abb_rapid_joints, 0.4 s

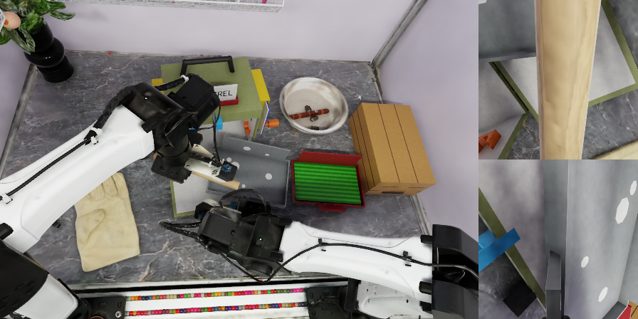R joints 69 90 53 -40 43 -14, 213 -72 89, 69 -11 -71, 69 -18 70, 6. L joints -41 101 93 -72 -3 72, 282 77 160, 15 -6 -99, -91 38 -16, 19. Camera 12 22 734, 44 -10 -89, -5 -99 9
T_ROB_R: MoveAbsJ [68.9,90.0,52.8,-39.8,43.4,-13.6], vmax, fine, tool0;
T_ROB_R: g_MoveTo 5.8;
T_ROB_L: MoveAbsJ [-40.8,101.3,93.1,-72.2,-3.2,72.2], vmax, fine, tool0;
T_ROB_L: g_MoveTo 18.7;

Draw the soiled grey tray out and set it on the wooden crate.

T_ROB_R: MoveAbsJ [68.6,90.8,53.6,-43.9,43.8,-13.9], vmax, fine, tool0;
T_ROB_R: g_MoveTo 0.0;
T_ROB_L: MoveAbsJ [-48.0,111.8,105.3,-73.0,-4.6,69.7], vmax, fine, tool0;
T_ROB_L: g_MoveTo 4.5;
